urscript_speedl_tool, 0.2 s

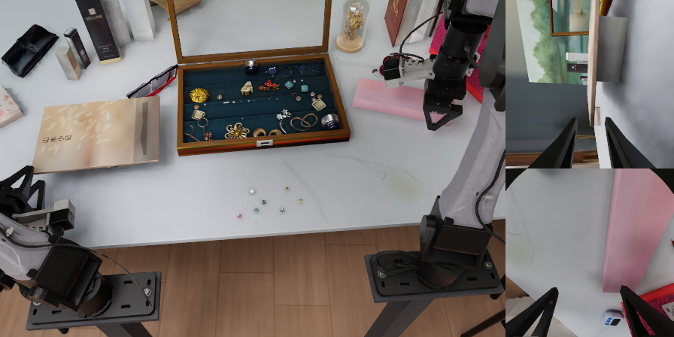R 341 649 596, -1 100 -4, 28 4 96, 92. L -424 659 445, 19 6 98, 4 100 -7, 41. Camera 719, -2 82 57, 100 3 0

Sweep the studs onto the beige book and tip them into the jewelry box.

speedl(in_tool([0.053, 0.073, -0.051, -0.09, 0.01, -0.02]), a=5) # right
rq_move(0) # right
speedl(in_tool([0.110, -0.003, 0.097, -0.01, 0.58, 0.04]), a=5) # left
rq_move(144) # left
